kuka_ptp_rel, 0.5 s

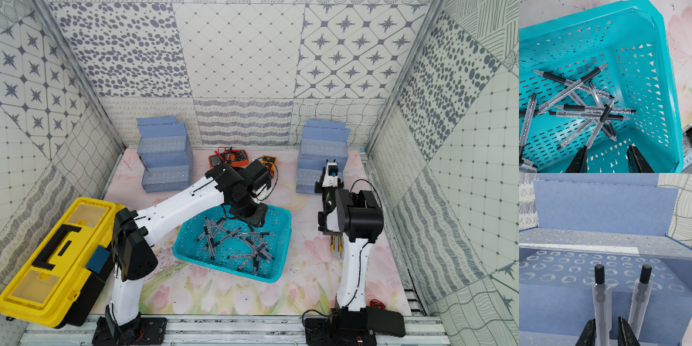R joints -3 130 51 83 0 -3, 538 -336 100, 100 -6 5, -6 -100 6, 18. L joints -51 118 115 -72 8 -21, 273 -61 167, 4 -30 -95, -51 -83 24, 33. Camera -115 -67 888, 63 0 -78, 0 -100 1

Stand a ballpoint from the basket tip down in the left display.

R: PTP_REL {A1 -0.10, A2 -16.82, A3 -5.18, A4 -19.94, A5 -0.09, A6 -0.21}
R: GRIP(17.2)
L: PTP_REL {A1 1.48, A2 3.71, A3 6.13, A4 -5.02, A5 1.48, A6 -18.94}
L: GRIP(32.9)
